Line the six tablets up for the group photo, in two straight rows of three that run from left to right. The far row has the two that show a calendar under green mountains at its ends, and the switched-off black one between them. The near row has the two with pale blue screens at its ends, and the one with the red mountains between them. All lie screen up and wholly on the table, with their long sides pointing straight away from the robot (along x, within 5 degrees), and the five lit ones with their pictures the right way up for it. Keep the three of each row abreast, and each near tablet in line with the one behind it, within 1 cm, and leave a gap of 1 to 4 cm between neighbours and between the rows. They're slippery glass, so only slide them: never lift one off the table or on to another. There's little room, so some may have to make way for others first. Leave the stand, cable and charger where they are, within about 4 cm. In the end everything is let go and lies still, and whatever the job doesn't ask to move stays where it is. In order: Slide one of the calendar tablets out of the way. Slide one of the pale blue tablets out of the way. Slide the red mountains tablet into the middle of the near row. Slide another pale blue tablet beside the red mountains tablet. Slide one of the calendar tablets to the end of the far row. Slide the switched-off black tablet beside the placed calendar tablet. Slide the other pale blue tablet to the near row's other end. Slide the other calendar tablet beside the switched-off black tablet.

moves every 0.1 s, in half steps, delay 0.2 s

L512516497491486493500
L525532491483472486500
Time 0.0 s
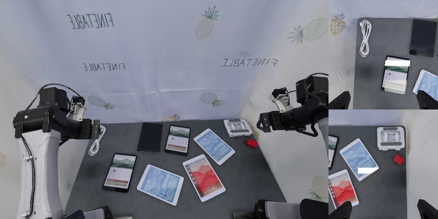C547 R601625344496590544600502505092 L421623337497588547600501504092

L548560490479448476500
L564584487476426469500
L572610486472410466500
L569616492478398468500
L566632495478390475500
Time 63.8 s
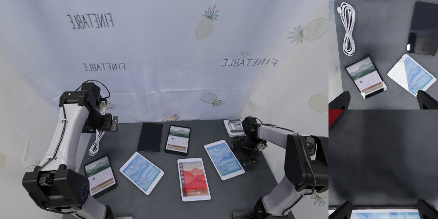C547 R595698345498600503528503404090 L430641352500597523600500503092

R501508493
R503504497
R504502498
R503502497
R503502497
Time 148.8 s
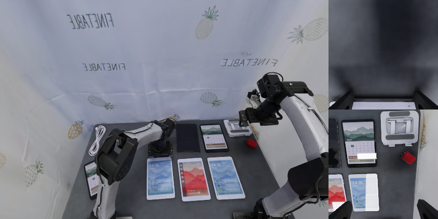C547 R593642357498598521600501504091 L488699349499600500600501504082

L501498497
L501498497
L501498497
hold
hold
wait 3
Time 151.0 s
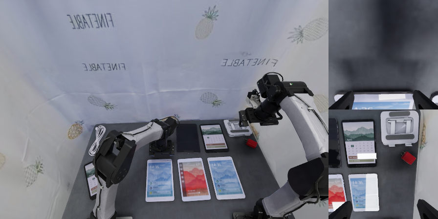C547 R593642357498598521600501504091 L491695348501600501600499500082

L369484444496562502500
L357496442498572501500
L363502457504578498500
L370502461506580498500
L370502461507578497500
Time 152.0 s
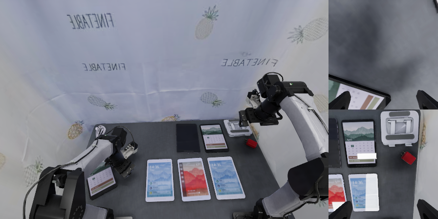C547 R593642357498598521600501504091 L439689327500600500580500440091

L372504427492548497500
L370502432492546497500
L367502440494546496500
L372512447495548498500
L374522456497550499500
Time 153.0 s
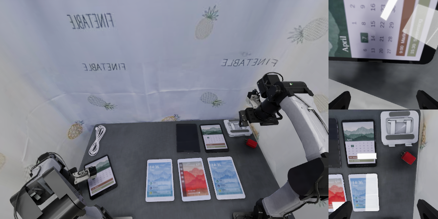C547 R593642357498598521600501504091 L392693307501600499551499414091

L517536504496504495500
L513528505
L509524507
L507520506
L509518505497496497500
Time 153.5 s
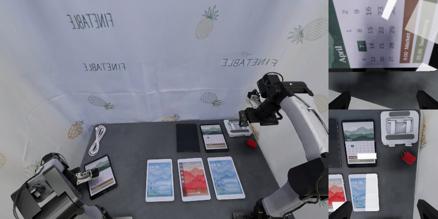C547 R593642357498598521600501504091 L393696309499600500545501411091

L508516503496496495500
L508516503496496495500
L505516502496494495500
L503516503496494495500
L503516503494494496500
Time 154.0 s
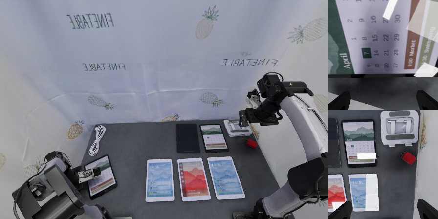C547 R593642357498598521600501504091 L394697311498600501544502410091

L503514503493496494500
L503514501494496496500
L499512498496496495500
L497510499496494495500
L499510498496494495500
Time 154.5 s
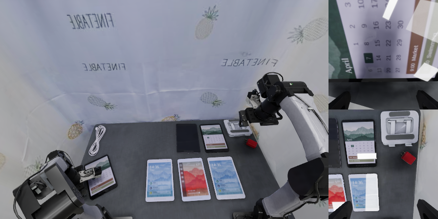C547 R593642357498598521600501504091 L395698312499600501544501410091

L499510498496494495500
L499510498496496495500
L499510498496496495500
L499510498496496495500
L499510498496496495500
L499510498496496495500
L497506499497496497500
L496502502
L495498504
L495498504
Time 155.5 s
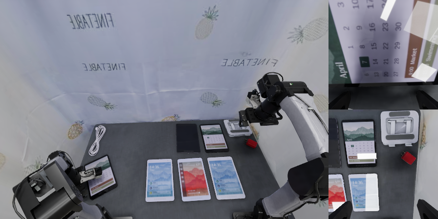C547 R593642357498598521600501504091 L395699311501600499545499411091

L493498505
L493498503
L493496505
L493496505
L493496505
L495496504
L495496504
L500496504501496502500
L504496505
L511496510501490502500
L519496514501486502500
L527496521501482502500
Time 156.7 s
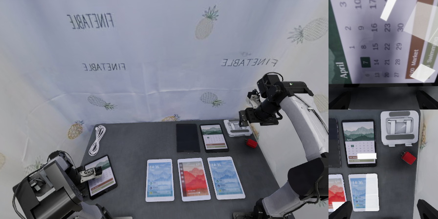C547 R593642357498598521600501504091 L396700311501600499547498412091

L532496523501478502500
L539496529501474502500
L544496531502472499500
L548496531502470499500
L550496530502470499500
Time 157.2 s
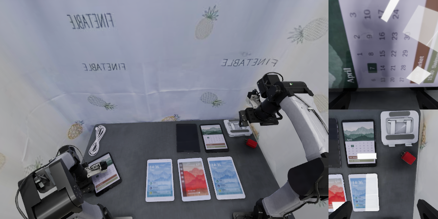C547 R593642357498598521600501504091 L401700316500600498554498416091

L552496530502470499500
L552496530502468499500
L552496530502470499500
L551496532502470499500
L547496534501472497500
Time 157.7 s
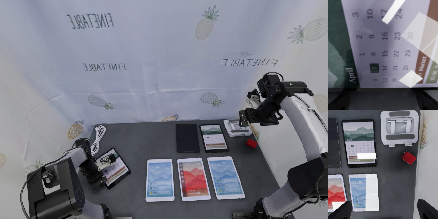C547 R593642357498598521600501504091 L411700322500600498565499424091

L544496536501472497500
L541496534501472497500
L543496534501474497500
L540496533501478497500
L538496532501480497500
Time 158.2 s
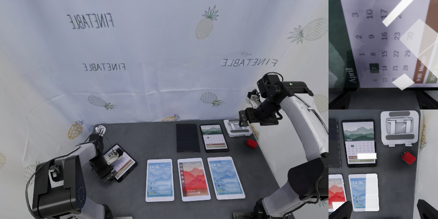C547 R593642357498598521600501504091 L419699327499600498573500432091

L531496526501484497500
L525498522501486497500
L518498516501490497500
L513498514501494497500
L510496513
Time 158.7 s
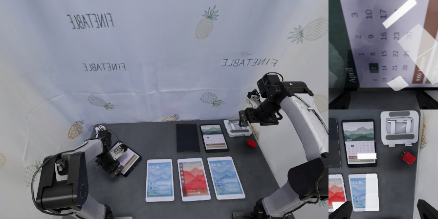C547 R593642357498598521600501504091 L426699332499600499580500440091

L507496512
L507496510
L507496510
L507496510
L507496510
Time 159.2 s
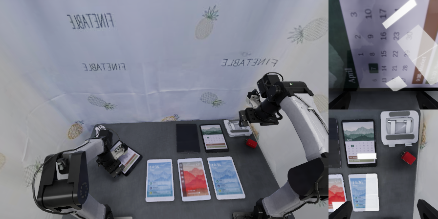C547 R593642357498598521600501504091 L427700332499600499581500441091

L507496510
L507496510
L506496508
L504498505
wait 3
L503500503
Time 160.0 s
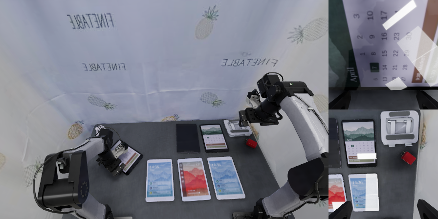C547 R593642357498598521600501504091 L427699334500600500581500441091

L507500506499498498500
L508500508
L508502508
L506502504
L503502501
L496494486
L490488472
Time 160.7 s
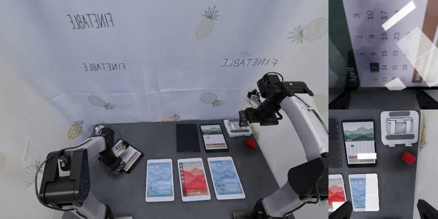C547 R593642357498598521600501504091 L428699335501600499581499442091

L486464473
L486442473
L469452474505502502500
L454466481511504504500
L452488479511504504500
L461506475508506503500
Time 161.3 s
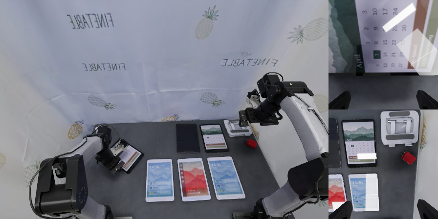C547 R593642357498598521600501504091 L427693334501600503582501443091

L482526484503506501500
L497536499501504502500
L503532512
L503534512498502501500
L502526510
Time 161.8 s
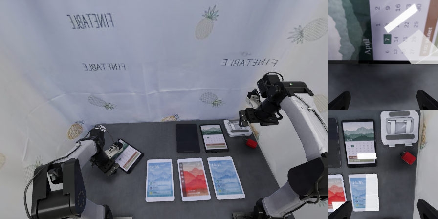C547 R593642357498598521600501504091 L422694332501600504582502443091

L500520511499498503500
L498510516499498503500
L497506519
L494502520500500504500
L495502513
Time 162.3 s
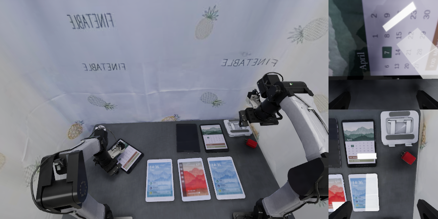C547 R593642357498598521600501504091 L423699334502600501581499442091

L495502509497500503500
L493502503
L492502501
L490502498
L491502495
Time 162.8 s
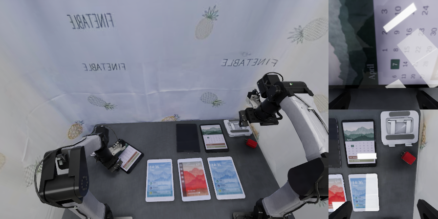C547 R593642357498598521600501504091 L424699338502600501581500442091

L492500492
L492500492
L492500492
L492500492
L492502492
L492502491
L492502491
L492502492
L492502492
L492502492
L492502492
L492502491
L487500495
L484500498
L483500505
L481500511494498502500
L486500517497504503500
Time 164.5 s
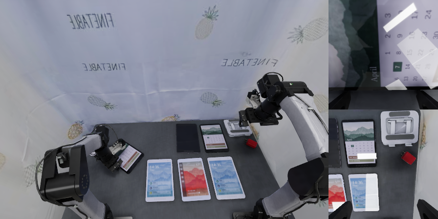C547 R593642357498598521600501504091 L423699339502600501581499442091

L491500524499510503500
L499500529502516504500
L504500535502520504500
L510500544501526502500
L518500551501530502500
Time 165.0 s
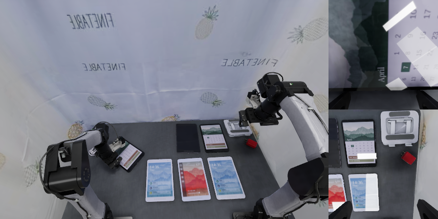C547 R593642357498598521600501504091 L422699343501600499580498440091

L522500551501534502500
L527502547501534502500
L529502542498534501500
L530502539498534501500
L531502537498532501500
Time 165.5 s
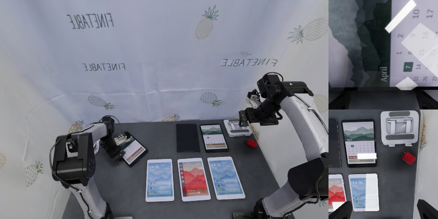C547 R593642357498598521600501504091 L426699354501600500569500428091

L532502534498532501500
L533504531496530502500
L534504529496530502500
L535504526496528500500
L534504522496528500500
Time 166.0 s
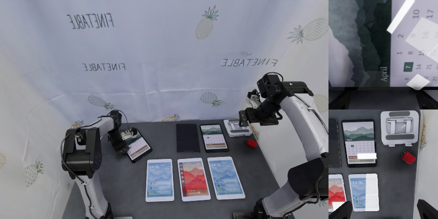C547 R593642357498598521600501504091 L432699363500600501556501417091

L536504522496528500500
L537504519496528500500
L538506518496526500500
L538506516496526500500
L536508513496524500500
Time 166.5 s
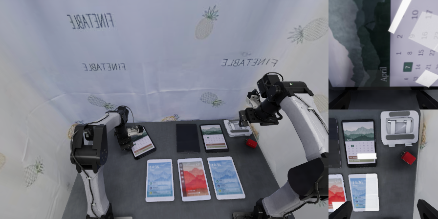C547 R593642357498598521600501504091 L439699370500600501543501410091

L535510511496524500500
L532510508496520500500
L528510505495518498500
L522510501495514498500
L516510497495512498500
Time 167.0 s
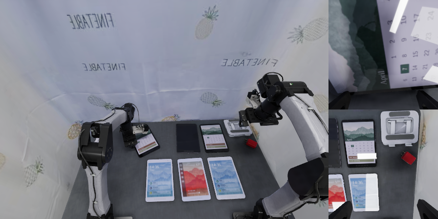C547 R593642357498598521600501504091 L445698375499600501532501405091

L513510494497510497500
L511510495497508497500
L510510493497508497500
L510510493497506497500
L510510493497506497500
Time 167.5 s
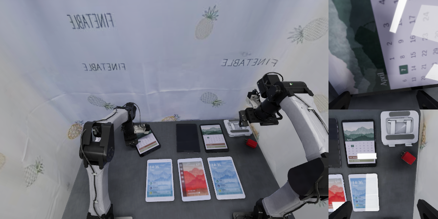C547 R593642357498598521600501504091 L446698376499600500529501404091

L510510493497506497500
L510510493497506497500
L510510493497506497500
L510510493497506497500
L508510494497506497500
L508510494
L508510494
L508510494
L497494497499502498500
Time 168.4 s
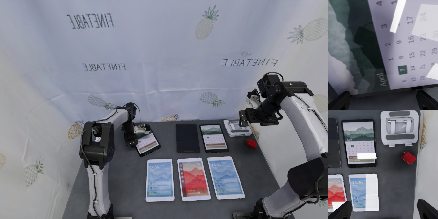C547 R593642357498598521600501504091 L446698376499600500528501404091

L484480498
L480458498502500499500
L476436500
L472414497506480499500
L468396496510460498500
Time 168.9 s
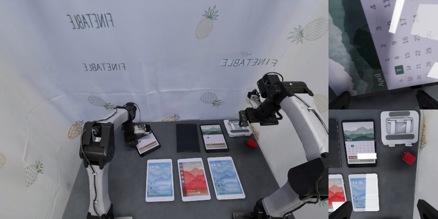C547 R593642357498598521600501504091 L447698375500600499525499403091

L453360483515428495500
L444322476522402495500
L438300464525384491500
L440298452526376489500
L443314433522374486500
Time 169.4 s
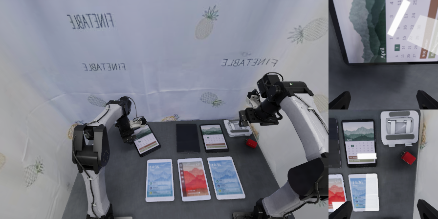C547 R593642357498598521600501504091 L443682373503600503551502414091

L445330419519372483500
L449346413518378481500
L453358411518382481500
L462390427515406485500
L469416444513428490500
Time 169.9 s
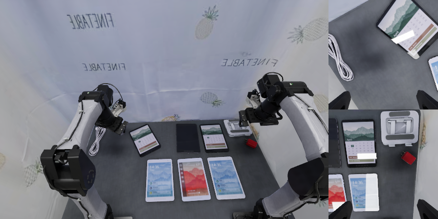C547 R593642357498598521600501504091 L435652360504598518594502467091

L471454469507454497500
L472478486506472504500
L472480495509482505500
L472480497509486507500
L472480497509486507500
